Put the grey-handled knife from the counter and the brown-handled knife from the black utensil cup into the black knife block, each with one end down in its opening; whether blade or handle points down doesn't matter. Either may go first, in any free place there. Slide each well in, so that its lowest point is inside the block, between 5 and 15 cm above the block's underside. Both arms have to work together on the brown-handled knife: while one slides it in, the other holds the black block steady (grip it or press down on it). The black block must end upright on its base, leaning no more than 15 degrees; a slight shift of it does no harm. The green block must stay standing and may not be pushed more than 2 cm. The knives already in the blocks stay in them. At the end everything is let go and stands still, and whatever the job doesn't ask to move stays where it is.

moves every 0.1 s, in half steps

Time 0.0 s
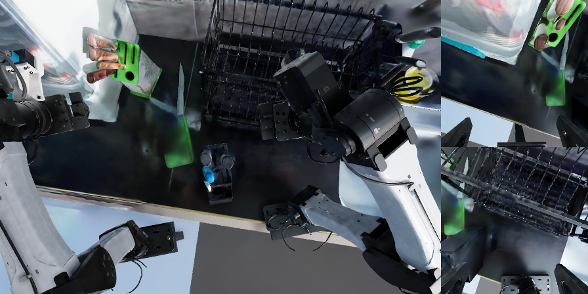C573 R535634307490588547598501519095 L420636306495590543598495522095

R483506506499486494460
R466512511500474488460
R441522518499452480469
R424530525500438472488
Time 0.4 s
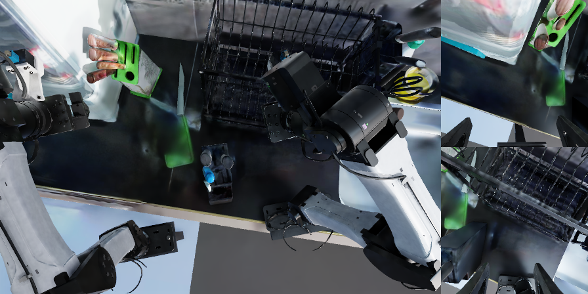C573 R529635307488589545594496533047 L420636306495590543598495522095

R415536528501430468494
R411536528503426466500
R414536524505424466500
R416536522505424464500
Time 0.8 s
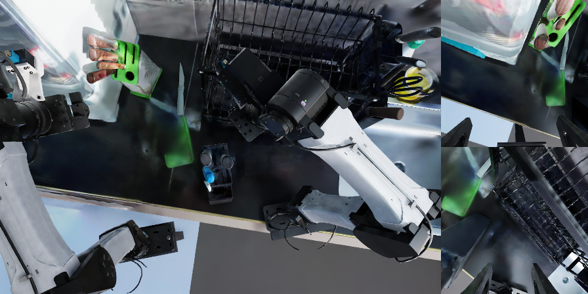C573 R515643310488592538574483565044 L420636306495590543598495522095

R418540523507424465500
R420542523507424463500
R418542523509422463500
R418542523511422463500
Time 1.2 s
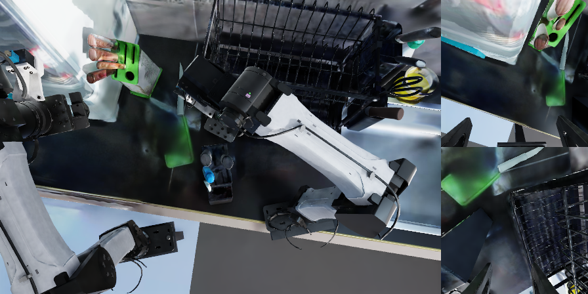C573 R502652312492594533540472587044 L420636306495590543598495522095

R413540526511422465500
R409538527513422466500
R398538532513422466500
R392542533515422466500
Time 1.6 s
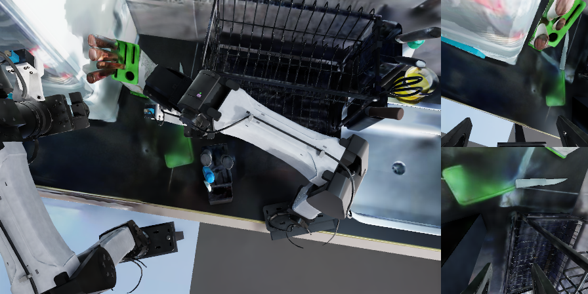C573 R487661315496594534499466594044 L420636306495590543598495522095

R385548538515420468500
R385552540515420468500
R390554545513420467500
R394556545513420466500
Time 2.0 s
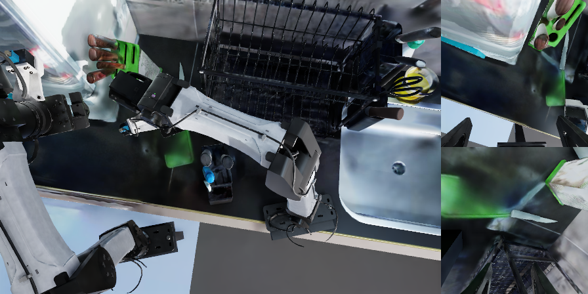C573 R469671321496593536459465584044 L420636306495590543598495522095

R418558549513418464500
R438558550512418461500
R474552553508418459500
R498544558508420457500
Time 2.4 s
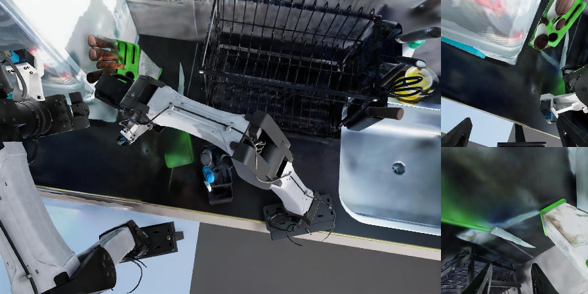C573 R460680327497592538425473560044 L420636306495590543598495522095

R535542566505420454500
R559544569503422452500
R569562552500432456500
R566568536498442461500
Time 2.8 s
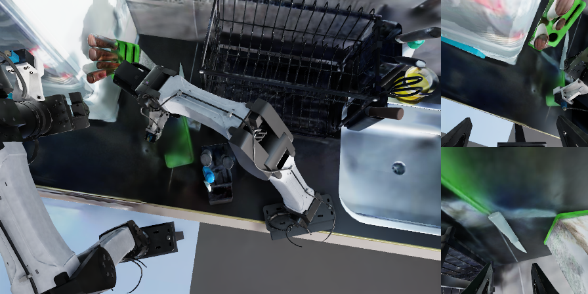C573 R467687336502592539407487535044 L420636306495590543598495522095

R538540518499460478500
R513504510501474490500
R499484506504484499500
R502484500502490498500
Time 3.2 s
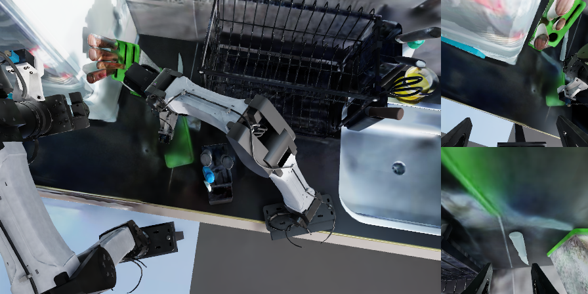C573 R471694339503592539402495520044 L420636306495590543598495522095

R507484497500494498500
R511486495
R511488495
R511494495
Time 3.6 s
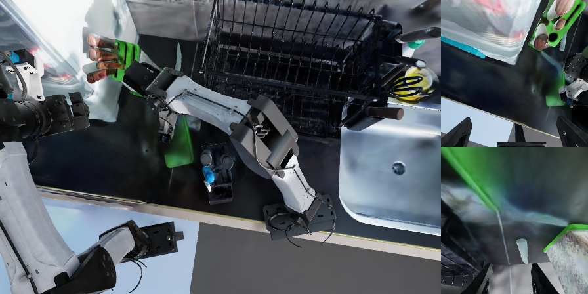C573 R471691339502591540402494517044 L420636306495590543598495522095

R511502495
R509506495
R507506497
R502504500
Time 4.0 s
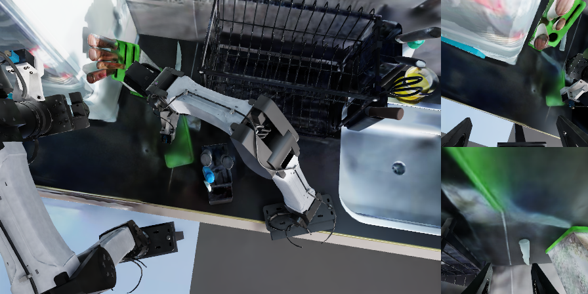C573 R472692339503592539402496517044 L420636306495590543598495522095

hold
hold
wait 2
R487476494 L500500500500500500460
R476452486502500502500 L500500500500500500460
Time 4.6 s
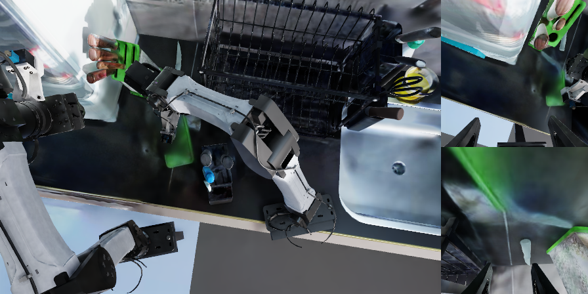C573 R472690339504592539402497517044 L420636306495590543598495522066

R462426482505500507500 L500500500500500500469
R457418476506500511500 L500500500500500500488
R460418468505500509500 L500500500500500500494
R473436474505502507500
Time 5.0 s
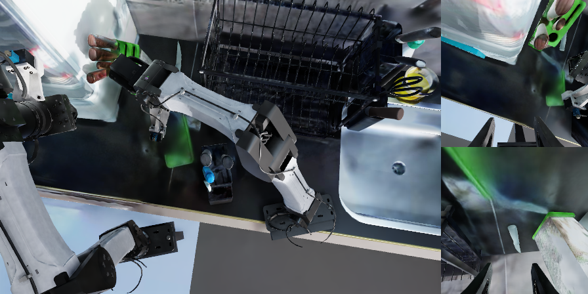C573 R466679336498591541402491516044 L420636306495590543598495522045

R489428476505504507500
R504426474505506507500
R508404473506506511500
R503410478508504513500
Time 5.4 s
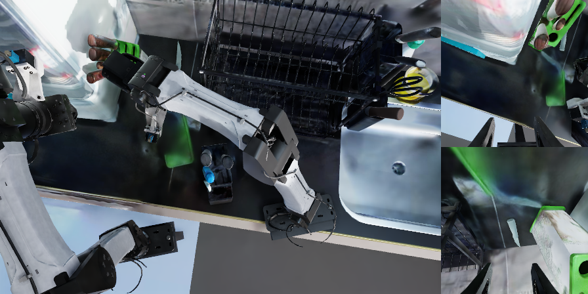C573 R466670333497591542402488518044 L420636306495590543598495522045

R509408477510504514500
R520414475508504513500
R526410471506504513500
R519424479506504511500
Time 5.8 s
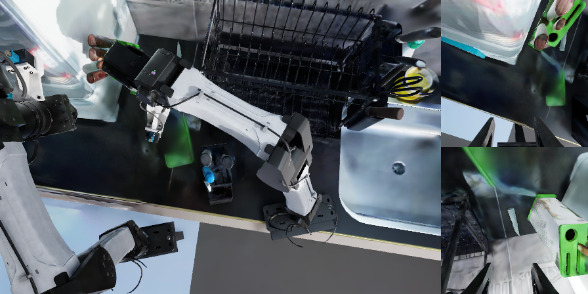C573 R469660330493590544403483519044 L420636306495590543598495522045

R518422476506504513500 L516508498
R518420474508502515500 L531518498500502500500
R520412471508502517500 L545524498502504502500
R514422474508502515500 L533514499
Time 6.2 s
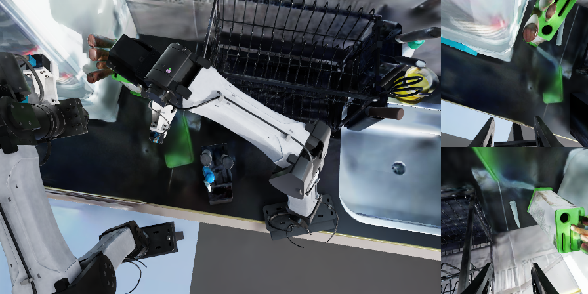C573 R475648326489588546405478520044 L426640305498591542598494518045

R517418478508502517500 L537518511507502505500
R519420481508502517500 L543530524507502505500
R527414482510502518500 L558544533505504507500
R520424487508502517500 L538530528507500505500
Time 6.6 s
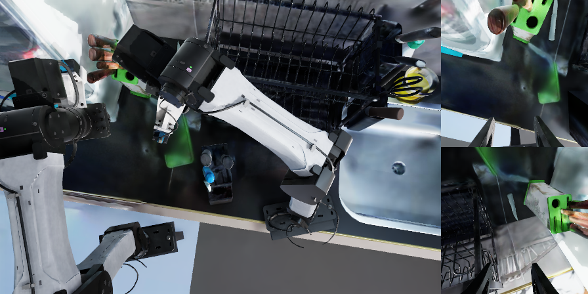C573 R479637324484586549406471520044 L435646307499591541599496512045

R529426496510504518500 L526528542511498506500
R538430505508504515500 L521528553513498506500
R546428515508506515500 L527540565511500506500
R536436513508504513500 L522532556510500503500
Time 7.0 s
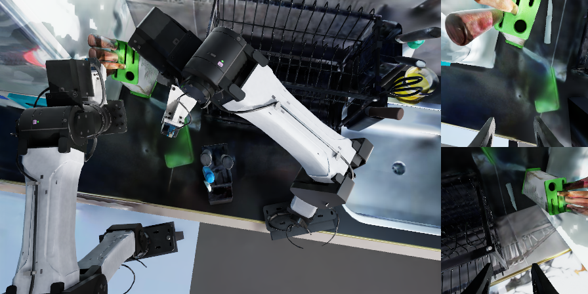C573 R485627325481583553409465522044 L440652313498590544600498509045

R531446511508502511500 L520538559510498503500
R527456510507500509500 L521542562510500503500
R528458516507500509500 L528550569510502503500
R520462515507500509500 L520540557508500501500
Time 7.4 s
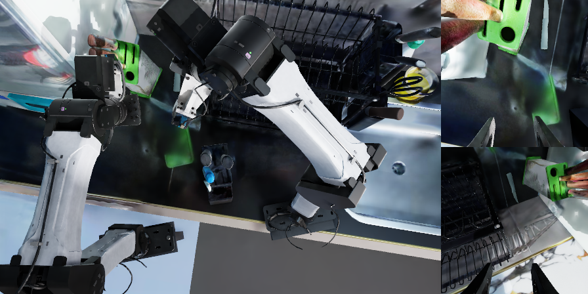C573 R492622327481581555411462524044 L445661321498589545600499507045

R507470507505498509500 L525540554508500503500
R496478499505496509500 L533542553510500503500
R492482499503496508500 L544554557510502503500
R492484501503496507500 L532546545506500503500
